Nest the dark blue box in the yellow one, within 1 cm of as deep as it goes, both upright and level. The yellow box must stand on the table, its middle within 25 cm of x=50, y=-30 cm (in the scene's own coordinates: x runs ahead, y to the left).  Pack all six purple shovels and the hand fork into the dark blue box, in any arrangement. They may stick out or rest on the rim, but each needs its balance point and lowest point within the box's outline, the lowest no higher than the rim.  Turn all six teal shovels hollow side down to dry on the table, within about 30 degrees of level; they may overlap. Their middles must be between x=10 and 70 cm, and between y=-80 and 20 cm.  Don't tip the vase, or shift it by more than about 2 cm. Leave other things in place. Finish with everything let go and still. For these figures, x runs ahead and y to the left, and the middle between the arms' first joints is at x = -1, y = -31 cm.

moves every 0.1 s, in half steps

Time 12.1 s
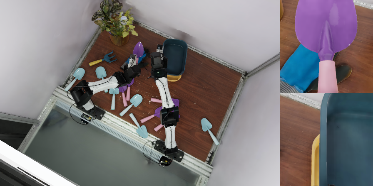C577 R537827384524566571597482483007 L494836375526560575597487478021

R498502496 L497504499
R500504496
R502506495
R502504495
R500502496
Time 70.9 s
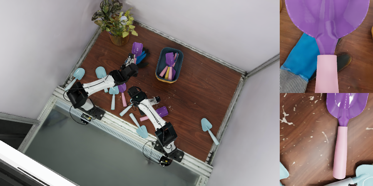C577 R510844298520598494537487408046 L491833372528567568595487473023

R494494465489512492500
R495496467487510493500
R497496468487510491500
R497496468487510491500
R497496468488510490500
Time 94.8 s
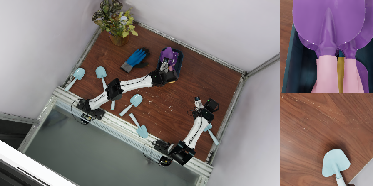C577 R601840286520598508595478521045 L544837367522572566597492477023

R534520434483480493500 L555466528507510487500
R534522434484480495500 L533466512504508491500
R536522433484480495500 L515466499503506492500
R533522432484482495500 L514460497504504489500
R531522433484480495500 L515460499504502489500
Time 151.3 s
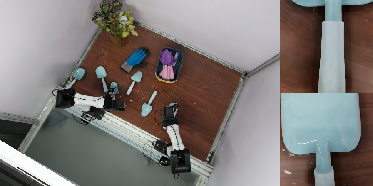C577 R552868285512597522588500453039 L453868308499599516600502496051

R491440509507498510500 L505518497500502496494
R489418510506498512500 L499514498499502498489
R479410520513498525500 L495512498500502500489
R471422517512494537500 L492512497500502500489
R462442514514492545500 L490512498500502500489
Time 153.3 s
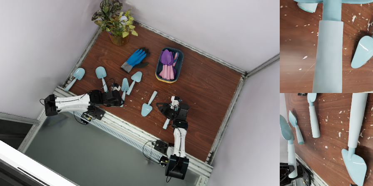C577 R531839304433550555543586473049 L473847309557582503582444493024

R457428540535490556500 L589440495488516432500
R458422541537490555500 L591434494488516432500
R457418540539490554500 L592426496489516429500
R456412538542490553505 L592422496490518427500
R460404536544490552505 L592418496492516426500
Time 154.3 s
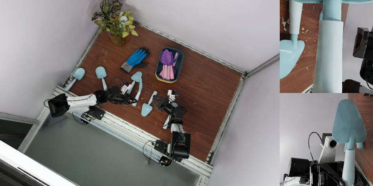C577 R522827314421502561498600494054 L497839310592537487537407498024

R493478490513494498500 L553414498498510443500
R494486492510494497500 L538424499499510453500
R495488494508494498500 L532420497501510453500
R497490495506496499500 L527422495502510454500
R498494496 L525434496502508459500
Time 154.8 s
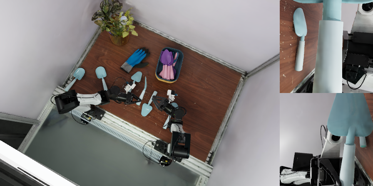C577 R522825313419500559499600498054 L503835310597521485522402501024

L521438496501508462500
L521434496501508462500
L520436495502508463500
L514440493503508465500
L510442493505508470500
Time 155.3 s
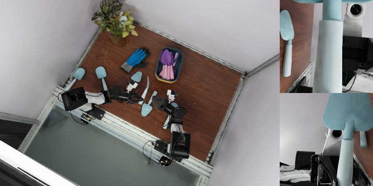C577 R521825313419500558499600499054 L507833311598511485512401503024

L505446493505508475500
L501452493504508478500
L501458493504508480500
L501460493504508482500
L500464491504508485500
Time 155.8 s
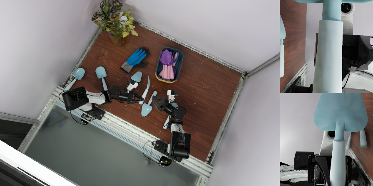C577 R521825313419500558499600499054 L507830310598506483507400502024

L501468493504506487500
L502474495504504489500
L502482499503502492500
L503488501
L501494502
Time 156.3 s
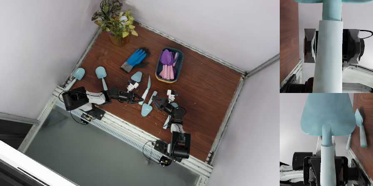C577 R521825313419500558499600499054 L507827309598501480501400501024

L502498504
hold
hold
hold
hold
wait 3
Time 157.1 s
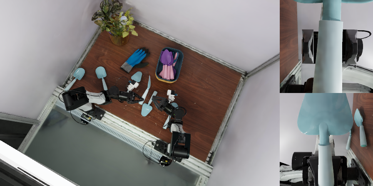C577 R521825313419500558499600499054 L507826310598501480501400501024

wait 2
R484498513
R469498522
R456496533502502499500
R457496544
R461502551501508497500
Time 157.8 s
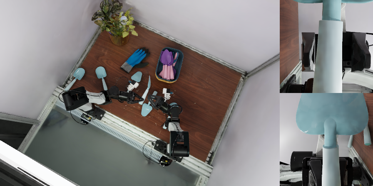C577 R514824315417500556498600499054 L507827310598501480501400501024

R464504552501508497500
R473504545501508497500
R483506538501508497500
R493506526501508497494
R497504521501506497494
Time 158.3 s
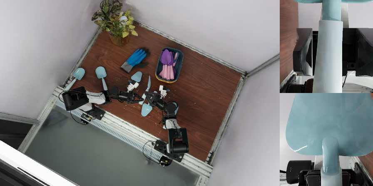C577 R509824320418501558499600497050 L507827310598501480501400501024

R499504516504504498489
R499502516504504498489
R498500514504502498489
R497498513505502497489
R498498510505502497489
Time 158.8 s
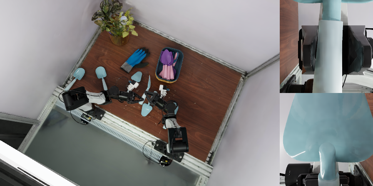C577 R509825321419501559499600497030 L507826310598501480501400501024

R498500505504500498489
R499496503502500499489
R499494503503500501489
R498492501503500501489 L498502496
R498492501503500501494 L498502496
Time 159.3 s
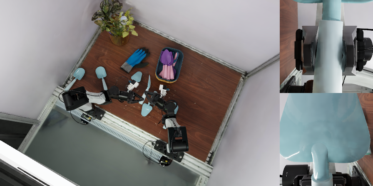C577 R509826322419502559500600497020 L507826310598501481501400501024

R498492501503500501494 L498502496
R498492501503500501494 L498502496
R498492501503500501504 L498504496
R498492501 L499502498
R500492500
R500492500 L499504498500500500529
R500494500 L499504498500500500529
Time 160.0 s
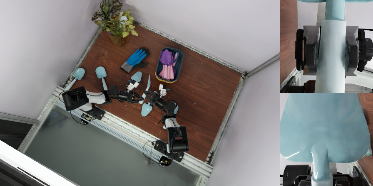C577 R508824322419500559500600499020 L507826310598501481501400501043

L499504498500500500518
R505508497
R504510496
R504512496
R503510496
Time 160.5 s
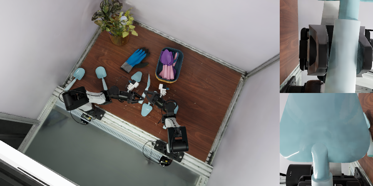C577 R508823322419499559500600501020 L507826310598501481501400501052

R503512496
R521510483 L476500505
R540510469 L454498510
R554510460494500492500 L434496511501500502500
R553508453492498484500 L429494511500502504500
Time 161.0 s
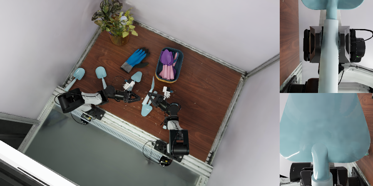C577 R516825319422502562501600497020 L500825312599500484500400500052

R547518452486496471500 L432508512499500521500
R545540451477496463500 L436528515498498537500
R545564451468498458500 L440544515497496551500
R545572452461498455500 L444558517493494562500
R546574450460498455500 L445560519490492568500
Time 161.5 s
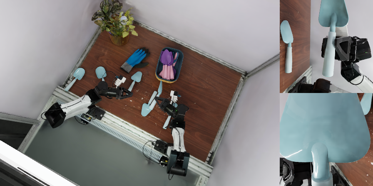C577 R527826312428524565523597489020 L488824319599515492514401497052

R549572446459498454500 L439562517488490569500
R549570442460500453500 L433562514490490568500
R550564439462500452500 L430558513490490565500
R552558438465500453500 L427550515494488564500
R555552441465500453500 L426542517496488563500
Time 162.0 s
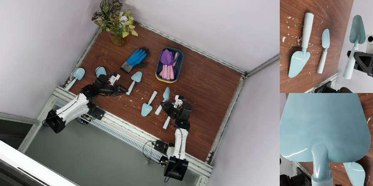C577 R538836305442556559547582469020 L478830324588547500547412503052

R556548443467500452500 L424540518496486563500
R556544443467500452500 L421538517496486563500
R559540443467502452500 L421536517498486562500
R562538444469502451500 L420532518499486561500
R564536445469504453500 L418528519499484561500
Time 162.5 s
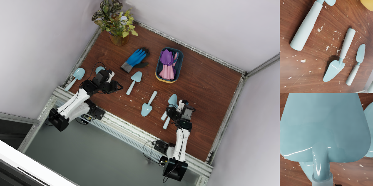C577 R549845297464580549567558453020 L467836330566574507574433510052

R565534447469504453500 L416524520499484561500
R566532449469504453500 L417522522499484561500
R567530451469504453500 L415520523499484561500
R567528451470504450500 L414518521499482561500
R567528451469504453500 L412514522500482558500
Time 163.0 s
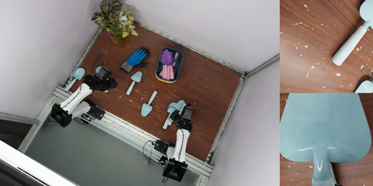C577 R561851289492593536577529443020 L456840336538592512590460518052

R549520460476502465500 L430508513500486545500
R542522459476502470500 L434506511501488542500
R536524460475502472500 L439502508499490538500
R533528459475502472500 L442500509499488538500
R526524462478500478500 L449498506498490532500
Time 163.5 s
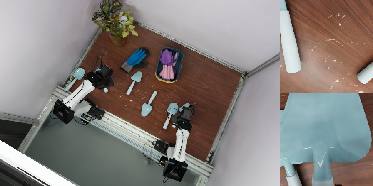C577 R568854285511596527578509438020 L448843340517597514595480523052

R516518470482500487500 L453496504499490530500
R508512480487498493500 L454494503498490528500
R503510483489498496500 L456492502499490525500
R499510485488496499500 L458492501499490525500
R497510486489496501500 L458492501498490523500
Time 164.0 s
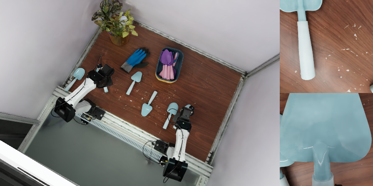C577 R570855283515596524578503438020 L444844342506599516596490526052

R497510486489496501500 L458494501497490524500
R497508486491498500500 L462492499497492521500
R497504490494498501500 L467490497498492519500
R496502493 L472486494498494514500
R498502496 L476486492497494513500
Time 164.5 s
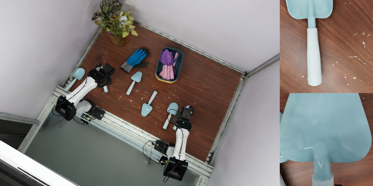C577 R570856281515597520579501439020 L442845344500599517596495528052

L478486491496496511500
L477488489496496511500
L479490490496496509500
L484496490496498506500
L489498492
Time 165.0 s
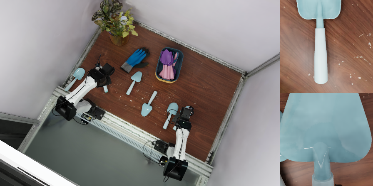C577 R570856281515597520579501439020 L440843343496599516595500530052

L495500494
hold
hold
hold
hold
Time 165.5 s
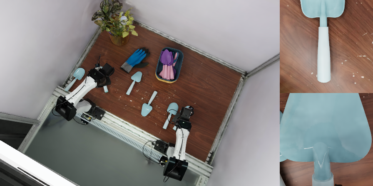C577 R570856281515597520579501439020 L439843342495599515595500530052

hold
hold
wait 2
R498520501 L500522496
R498542501 L498542492
R500562500 L497560486
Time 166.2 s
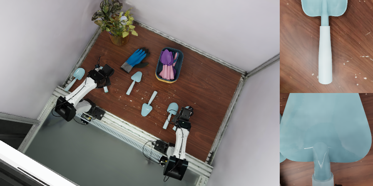C577 R570860280514597519579500439020 L438846341494599514595501530052

R500566504 L500566487
R502548513506502499500 L504564491
R505530518510502497500 L506564495
R504512521510500497500 L509564495
R503504514508500498500 L510564497
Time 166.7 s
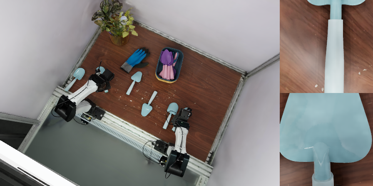C577 R570868281515597519579500439020 L437859338494599513595502531052

R500502509504500500520 L510564502
R498502505503502501520 L510566506
R498502501502502499513 L510554506
L510540506
R494474501502500504500 L510522506504500498494
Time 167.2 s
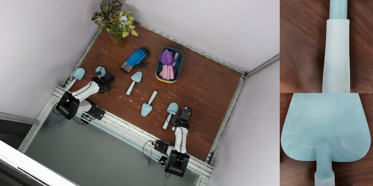C577 R570868281515597520579501439039 L437869338495599514595501531051

R491442505504500507500 L508514503502500499494
R488416508507500510500 L504512498500500500489
R472410521515498521500 L500510496499502503489
R455424518515494535500 L499510494497502504489
R441444516515492544500 L498510492497502504489
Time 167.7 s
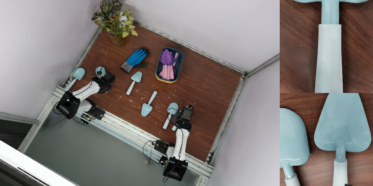C577 R567855286506596529579513440039 L438869339495599516595499532032

R435454522518490549500 L496510493497502504489
R437458525521490546505 L500476496498502501489
R443460529522492543505 L504442496499502498489
R448458531522492538500 L510414497500502496489
R463464525518494527500 L512424501501502493494
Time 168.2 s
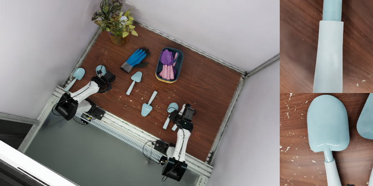C577 R557851289481591537575538446044 L439863339497599517595498531024

R464462527521494528500 L519430488497504486494
R464460531522496529500 L525434474493508481494
R463456534522496531500 L537424472494510474504
R456454538527494536500 L556418474495512464500
R452450542529494539500 L564422468494514458500
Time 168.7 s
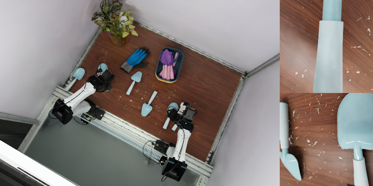C577 R551846293465582544569555452044 L444851337509598517596486526024

R460456536524494535500 L554440470493512463500
R455458536523494537500 L558438468494514461500
R453460535525494541500 L565434469494514456500
R459466530521494537500 L561438474495514460500
R454464530522494538506 L568432475497514454500
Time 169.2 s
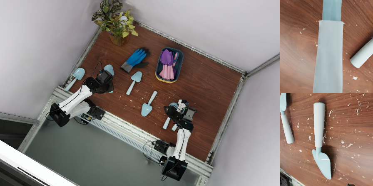C577 R544841298449568553556573461045 L453842332530595513593468520024

R450458534525492541506 L573428472498516452500
R456464529522492536500 L565436478499514458500
R454458532524492539500 L575430480500514451500
R451450536528492542500 L581426479500514446500
R442446540531490547500 L590424475502516441500
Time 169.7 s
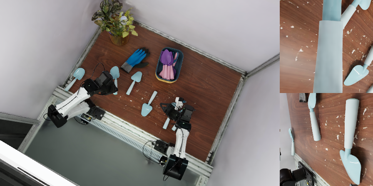C577 R536838303434549558539587471049 L463835327550586508585449515024

R441440543534490550500 L592426474502518438500
R443432547537490551500 L592436474500518437500
R443424547541490551500 L591446472498520438500
R446416548543490550505 L592448469499520436500
R446406548548490550505 L596444469502522432500
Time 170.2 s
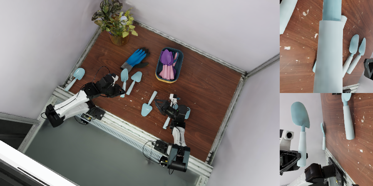C577 R525834311422519559510598482054 L478832321575566501566425509024

R459412534543492537500 L596444469502522429500
R472420521538494526500 L598440473503520427500
R486430507532496515500 L598440473505520426500
R496440502528498506500 L598436473506520423500
R497462499520498504500 L574430483508516436500
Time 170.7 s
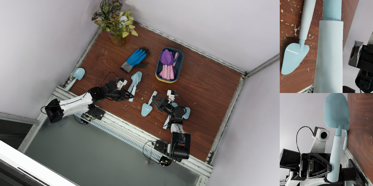C577 R522826314420502559499600495054 L492836315590544492544411508024

R498478496512498501500 L568422484509516437500
R498486496509498500500 L564414485511514436500
R498490496 L561428478510516439500
R499494498 L542436481509514451500
L535426485511512452500
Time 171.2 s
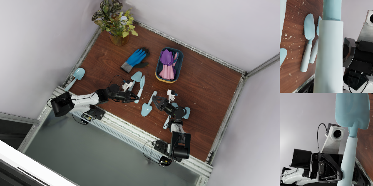C577 R522825313419500559499600499054 L500835313596527489528404506024

L533422486511512452500
L529436483510514457500
L525446483508512462500
L523442484508512462500
L522440482510512462500
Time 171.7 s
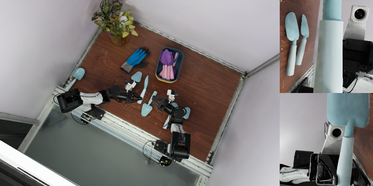C577 R521825313419500559499600499054 L505833312598515487516401505024

L521444483509512464500
L513446482509512469500
L506446486508510471500
L503448487510510475500
L501456488510510479500
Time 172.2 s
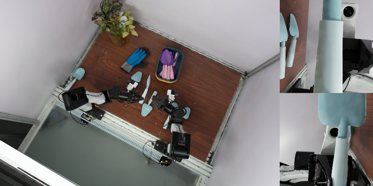C577 R521825313419500559499600499054 L507831312599508485508400504024

L500464487507508483500
L501466488508508485500
L500472491507506487500
L501478493506506490500
L500484496505504493500
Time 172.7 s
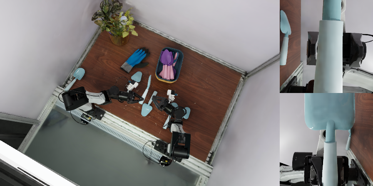C577 R521825313419500559499600499054 L507827310598502482503400502024

L502490499
L501496502
hold
hold
hold
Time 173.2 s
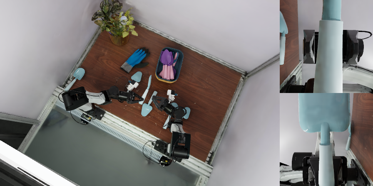C577 R521825313419500559499600499054 L507826310598501481501400500024

hold
R485498510
R468496521
R455496531
R457494544502506499500
R464498552500510500500
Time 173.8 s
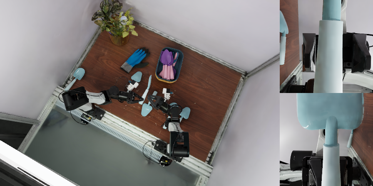C577 R512824316417500556500600500054 L507827310598501481501400500024

R466504553500510500500
R474504547498510501500
R484504539500508500500
R494500528500508500494
R500500522500506500494
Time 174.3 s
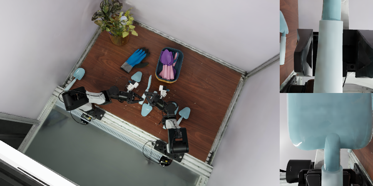C577 R509824320418500558500600500050 L507827310598501481501400500024

R500502518500504500489
R499500516500504500489
R499500516500504500489
R499500516500502500489
R499502512500502500489
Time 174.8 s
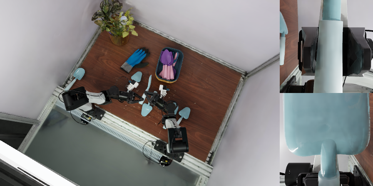C577 R509825321419500559500600499030 L507826310598501481501400500024

R499500507500502500489
R501496502502502499489
R501494502503500501489
R500492500504500500489 L499504498
R500492500504500500494 L499504498
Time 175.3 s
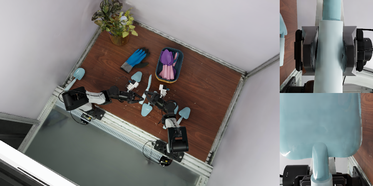C577 R509825322419501559500600498021 L507826310598500481500400500024

R500492500504500500494 L499504498
R500492500504500500494 L499504498
R500492500504500500504 L499504498
R500492500 L499504498
R500492500 L500504500
R500492500 L500504500498500501529
R500492500 L500504500498500501529
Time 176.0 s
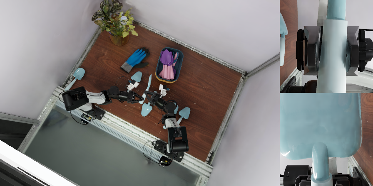C577 R509824322419500559500600500021 L507826310598501481501400500043

L499502498498500501518
R499504498
R499508498
R501508497
R501508497
R501508497
R519508484 L476496505
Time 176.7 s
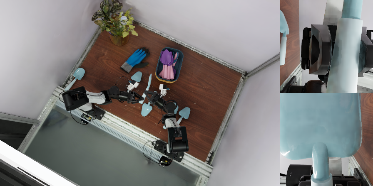C577 R509823322420499559500600502021 L507827310598502481502400501052

R538510469495500498500 L451496509
R548520458490498485500 L431498510503500501500
R548528453486496471500 L425502511502502504500
R531540455479492459500 L428514507505508513500
R520562456472492454500 L427528506505510524500
